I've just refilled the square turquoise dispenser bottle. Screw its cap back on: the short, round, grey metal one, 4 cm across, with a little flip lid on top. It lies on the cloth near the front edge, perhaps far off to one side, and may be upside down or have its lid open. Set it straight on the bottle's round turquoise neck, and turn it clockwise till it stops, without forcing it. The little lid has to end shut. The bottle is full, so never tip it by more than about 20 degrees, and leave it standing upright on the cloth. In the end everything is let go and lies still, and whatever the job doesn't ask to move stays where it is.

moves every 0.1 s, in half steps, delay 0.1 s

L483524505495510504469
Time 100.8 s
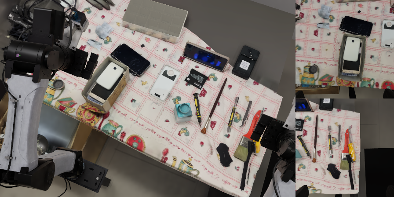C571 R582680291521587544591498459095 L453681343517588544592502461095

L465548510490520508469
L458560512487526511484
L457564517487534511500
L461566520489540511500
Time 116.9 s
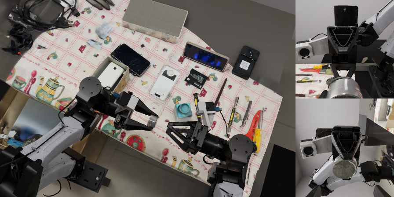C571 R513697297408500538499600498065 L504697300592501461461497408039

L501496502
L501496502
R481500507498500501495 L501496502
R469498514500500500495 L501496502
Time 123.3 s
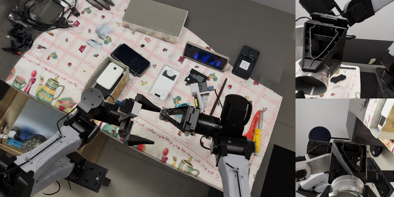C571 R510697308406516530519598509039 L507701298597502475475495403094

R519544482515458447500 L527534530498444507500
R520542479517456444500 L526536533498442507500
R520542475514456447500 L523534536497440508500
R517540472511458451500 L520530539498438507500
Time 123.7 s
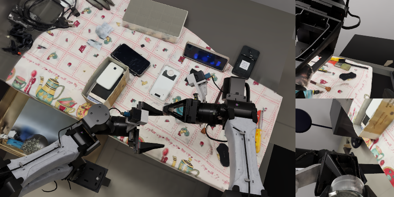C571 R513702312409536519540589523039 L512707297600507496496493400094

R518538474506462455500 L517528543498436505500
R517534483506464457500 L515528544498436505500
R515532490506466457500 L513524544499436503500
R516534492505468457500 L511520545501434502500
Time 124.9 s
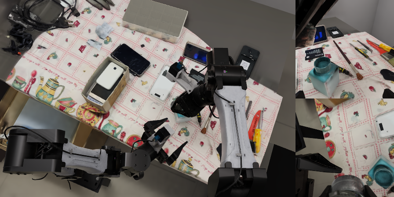C571 R521712318449586501564537568040 L522726302575523562564499423094

R533536506498472451500 L509516529499440492500
R535534506498472451500 L508526527500442494500
R533530508498470451500 L503534525499442496500
R533532506498470451500 L499542524500444500500
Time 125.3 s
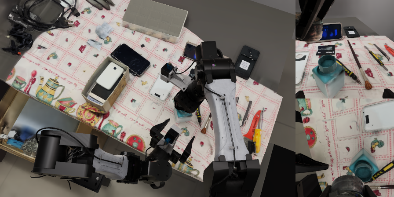C571 R524716322471596501560518578040 L527730304557522579581497442094

R535530506497470449500 L495546521501444502500
R535530508497472449500 L491550521500446506500
R528522506499444464500 L486550519501448508500
R522516500497422477500 L479546517504454511500
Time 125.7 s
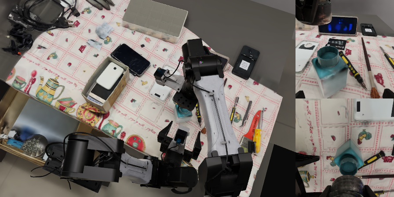C571 R528719324493600501549503587040 L531737307536525590593495464094

R516512496497412486500 L470540516505460513500
R508510493494432491500 L463526515508472514500
R503510492493438494500 L462518513510478513500
R503510490492442497500 L468510512510480513500
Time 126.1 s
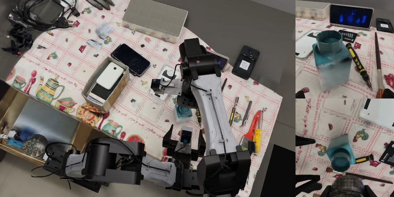C571 R530719325499600502516498599040 L532743308520528594598495481094

R500510489492442497500 L480510510511480511500
R500510489490442497500 L483510511509482512500
R501510487490444497500 L479510513510482513500
R501510487490446497500 L477506513510484515500
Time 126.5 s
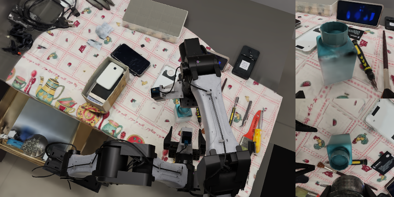C571 R530719325499600503489497599040 L532747308512529595599495489094

R501510487490462497500 L479502513510488513500
R501510487490476497500 L475496514510492515500
R501510487490488497500 L477492513510496513500
R501510487490492497500 L485492512510498513500
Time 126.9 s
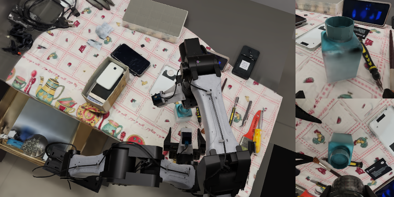C571 R530719325499600503472497596040 L531748308507529596600495495094

R501510487490496497500 L487492511510498513500
R501510487490498497500 L489492511510498513500
R501510487490498497500 L491494510509500512500
R499508487491498499500 L492494507506500509500
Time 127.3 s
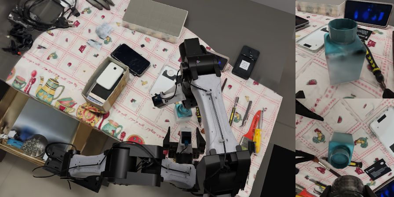C571 R530720325500600502470498595040 L530748309505527596600498496094

R498504490493500498500 L495494504504500505500
R499500492 L496498501
R499498496
hold
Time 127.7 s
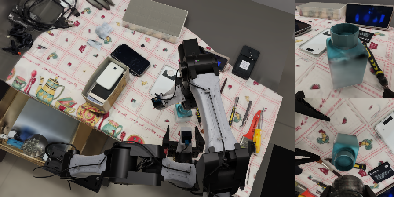C571 R530721324501600499469501595040 L529747310504525597600501496094

hold
hold
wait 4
R501526497 L504504509504500499500
R500548496 L507510517508500499500
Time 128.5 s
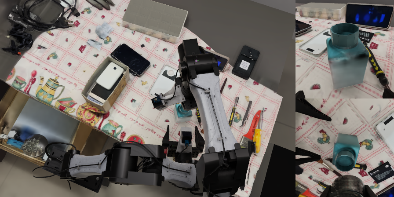C571 R530721324501600499469502595040 L529747310504525597600501496094

R500548496 L505510517509500501500
R501538502 L504510520510502503495
R499530509510500503500 L504506522511502500495
R500522506508500503500 L503502518509502501492
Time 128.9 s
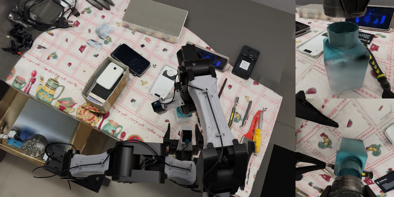C571 R530729322501600495470505595040 L530749312504522598600501496091

R500516504508500503500 L505500517506502500492
R500512504507500502500 L504498516504502500493
R501516502507500502500 L502498516
R501516504507500502500 L505492517
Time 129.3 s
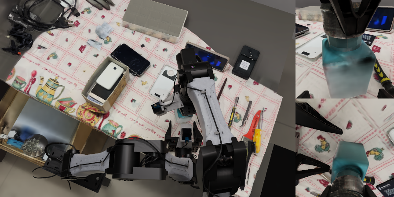C571 R530733322501600496470505595040 L530751315504519598600502496081

R501512504507500502500 L506488515
R501514502 L504488511
R501520502503500501500 L504488509
R501526502 L502488510
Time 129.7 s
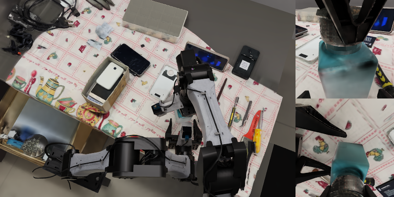C571 R530734322501600497470503595040 L530751317504517598600501496081

R502532499498500501500 L501490513
R502532499 L500490511
R502532499 L500490506
R502532499 L501490502
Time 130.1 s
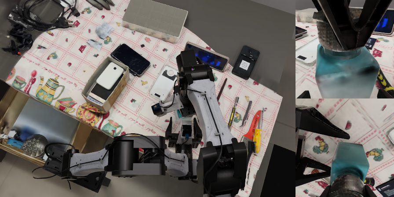C571 R530734322501600497470503595040 L531751319504517599600501496081

R502532499 L500490500496502501495
R502532499 L500490500496502500495
R502532499 L498490501496502500492
R502532499 L500492500496502500492
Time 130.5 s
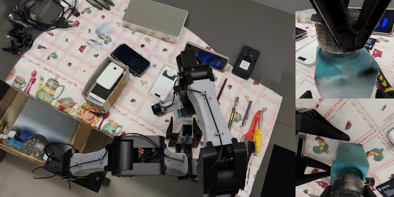C571 R530734322501600497470503595040 L530751319504517598600502496075

R502532499 L504492500497500497492
R502532499 L506494500496500495492
R502532499 L504498500499500496492
R502532499 L503498501499500496492
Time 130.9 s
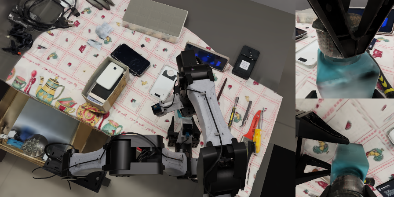C571 R530734322501600497470503595040 L530750319504519598600502495064

R502532499 L500498500501500497492
R502532499 L498496501503500501492
R502532499 L496496500503498503492
R502532499 L494496500503498503492
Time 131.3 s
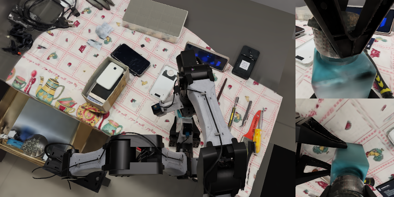C571 R530734322501600497470503595039 L531750319505520598600499495056

R502532499 L494496500503498503495
R502532499 L494496500503500503495
R502532499 L496496501503500503506
R503532501 L496496501
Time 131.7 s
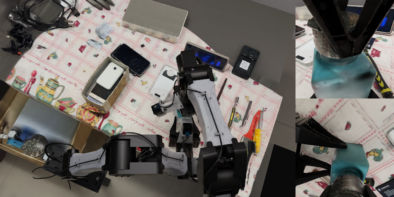C571 R530734322501600497470503595039 L531750319505520598600500495055

R503532501 L496496501
R503532501 L496496501
R502532499 L496496501
R503532501 L496496501
R503532501 L496496501
R504532500 L498496501
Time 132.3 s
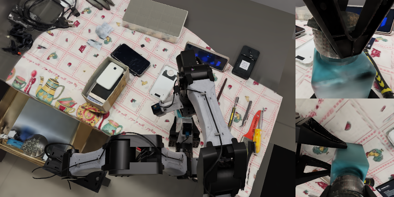C571 R530734322500600497470503595039 L531750319505520598600500495055

R504532500 L498496501
R504532500
R504532500
R504532500
R504532500
R504532500497534499500
R504532500499570498500
R504532500499600496500
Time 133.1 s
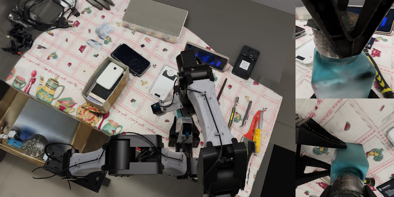C571 R530734322500600497476503597039 L531750319505520598600500495055

R504532500499616496500
R504532500499624496500
R504532500499628496500
R504532499497594497500
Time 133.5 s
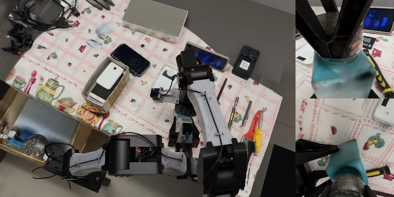C571 R529734322500600497528502596039 L530750319505520598600502495055

R506530498497558497500
R506526498497530497500 L506500500500500494500
R506524498497516497500 L506500500500500494500
R507524497497508497500 L506500500500500494500
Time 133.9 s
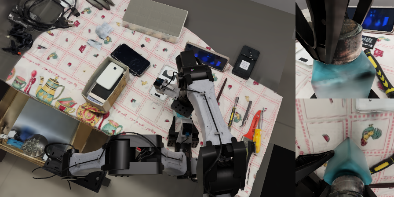C571 R529735323499600497555503583039 L530750319504519598600504495055

R507524497 L506500500500500494500
R507522497 L506500500
R507522497 L506500500
R507522495 L506500498
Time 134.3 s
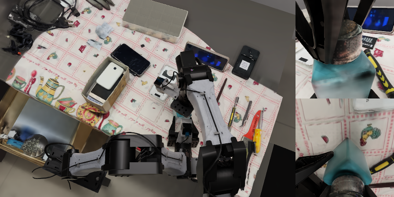C571 R529735323499600497557503582039 L530750319504519598600503495055

R507522497 L504500499
R507522495 L504500499
R507522495 L504500499
R507522495 L504500499
R507522497 L504500499
R507520497
R507520495
R507520495497532497500
R507520495497562497500
R507520495497588497500
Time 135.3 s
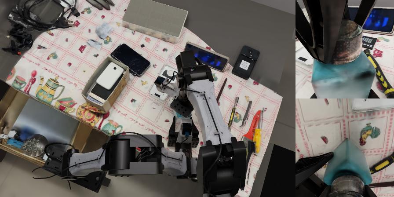C571 R529735323499600498562502578039 L530750319504519598600502495055

R507520495497600497500
R507520495496608495500
R507520495496610495500
R507520495496612495500
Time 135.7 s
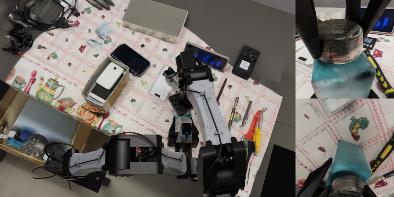C571 R529735323499600498591502542039 L530750319504519598600501495055

R507520495496614495500
R507520495496614495500
R507520495496614495500
R507520495496582495500
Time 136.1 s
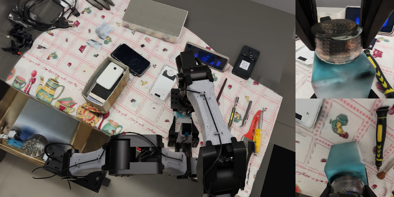C571 R530735323499600498599501490039 L530750319504519598600501495055

R507520495497552497500
R507518495497528497500
R507518495495518498500
R507518495495512498500
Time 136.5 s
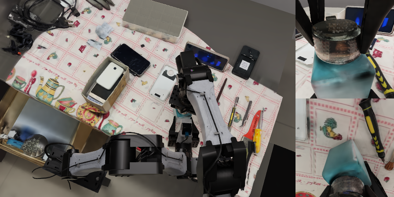C571 R530735323499600498594500466039 L530750319504519598600501495055

R507518495495508498500
R504518494495506498500
R504518494495506498500
R507518495495506498500
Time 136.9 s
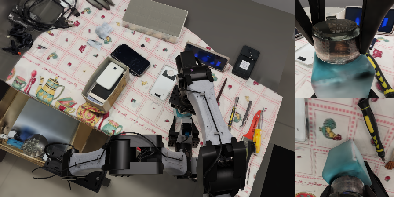C571 R530735323499600498593500464039 L530750319504519598600501495055

R507518495495506498500
R507518495495506498500
R504518494495504498500
R504518494495504498500
R504518494495528498500
R504518494495550498500
R504518494495568498500
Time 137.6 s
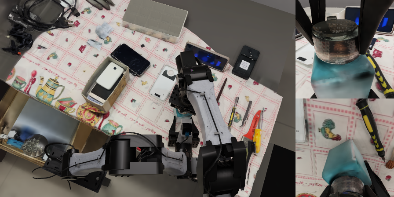C571 R530735323499600498591500459039 L530750319504519598600501495055

R504518494495580498500
R504518494495564498500
R500518496496542500500
R501518497496524500500 L502504499497500497506
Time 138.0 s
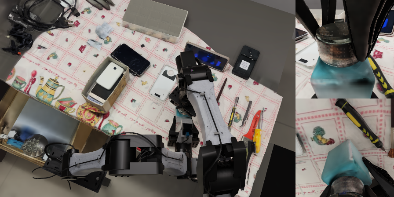C571 R531736323500600498576498435039 L530749319504518598600503495053

R499518498496518501500 L502504499
R499518498496514501500 L502504499
R499518498496514501500 L502504499
R499518498496512501500 L502504499
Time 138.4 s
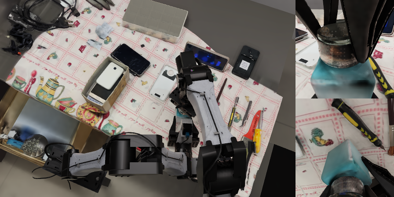C571 R531736322501600497574498433039 L530749319504518598600503495053

R499518498496512501500 L502504499
R497518499496512501500 L502504499
R497518499496512501500 L502504499
R497518499496512501500 L502504499
R499518498496512501500
R499518498496512501500 L502504499
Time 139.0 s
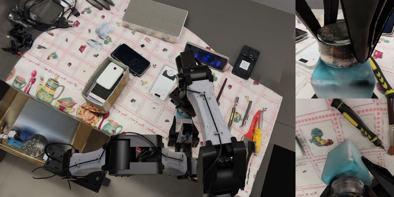C571 R531736322501600497574498432039 L530749319504518598600503495053

R499518498498536501500
R497518499498558501500
R497518499498556501500
R499516498498546501500
R499516498498536501500
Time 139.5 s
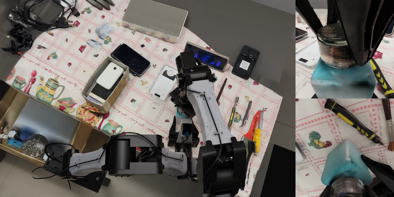C571 R531736322501600497565497424040 L530749319504518598600502496053

R500516500498530501500
R498516501498524501500
R498516501498522501500
R498516501498520501500
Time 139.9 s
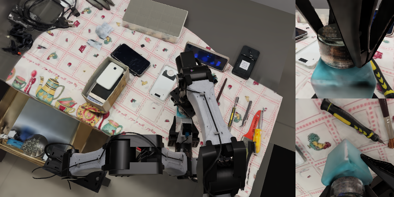C571 R531736322501600497561497421040 L530749319504518598600502496053

R500516500498520501500
R500516500498520501500
R500516500498518501500
R498516501498518501500
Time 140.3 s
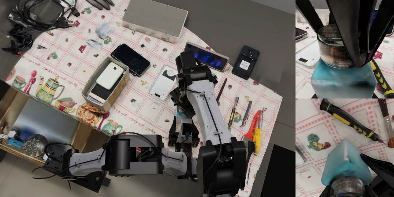C571 R531736322501600497560497420040 L530749319504518598600502496053

R498516501498518501500
R500516500498518501500
R500508500501518502500 L500502500498500501527
R498498501503518503500 L500502500500500500527
R499500503503512501514 L496504500500500504516
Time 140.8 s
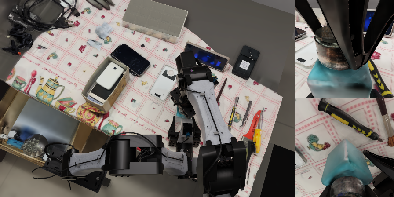C571 R531736322500600497557497418040 L532749319505518598600499495071

R499500503503506501511 L485510500499500509500
R499500498503502501506 L484508502500500511500
R501498491 L483508505502498510500
R501494491 L484506504501498508500
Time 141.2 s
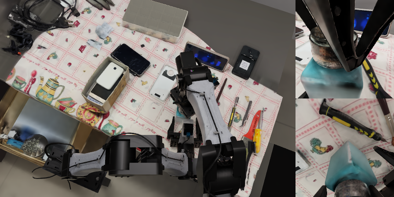C571 R530737323500600499553499415051 L532749318506519598600498495079

R501492491 L491502504
R501470491 L492500480
R501448491 L493496455
R511422485498498501530 L492490447499506498500
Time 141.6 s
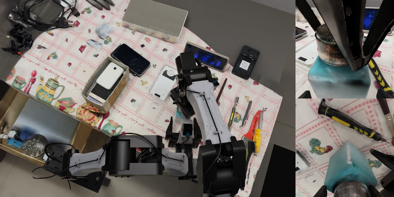C571 R531737323500600498553498415051 L531749318504520598600501496079

R519400488503498501530 L479490448496514501500
R518410491505498502515 L473492463496514506500
R531422481507498502500 L487478479491516499500
R539436474507498502500 L505474485489518494500
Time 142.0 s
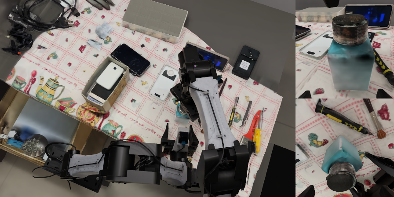C571 R532728321501600495552495415080 L527749312508520598599505491079

R542444475508496503500 L506478487489518494500
R537454479508494503500 L516482487489518494500
R529464482507494502500 L518488486490516495500
R520470486507494502500 L516490487491516495500
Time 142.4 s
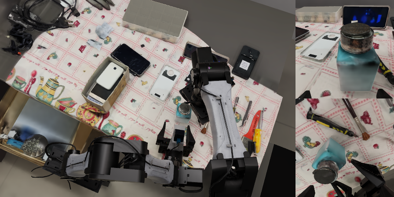C571 R539722317500600495551495414080 L524746311514524596599504484079

R512472493509494501500 L515488488491516495500
R507474497510494503500 L510484487490518495500
R505476502510494503500 L510480487489520494500
R503476503509496501500 L510478487489522494500
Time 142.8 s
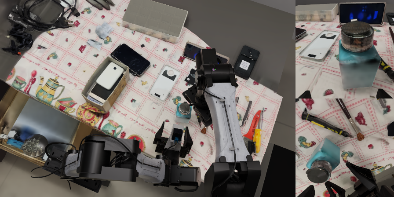C571 R540721315500600494552495415080 L523745311520528594597506478079

R501476504509496501500 L512480487489522494500
R502476506510496503500 L517484489491516493500
R502478506510498503500 L520488490493512492500
R500482506509498501500 L520492492495508493500
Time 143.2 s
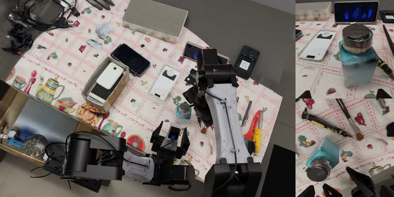C571 R541720315500600495553496415080 L522743310527531591595505471079

R498490507 L515494494496506495500
R498496507 L513492495497504493500
R498500507 L511492496497504493500
R498500507 L509492496497502493500
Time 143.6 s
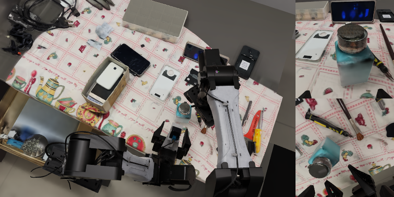C571 R541718314500600497554498416080 L523743309528532590595504469079

R498500507 L507494497
R498500507 L504496499
R500500504
hold
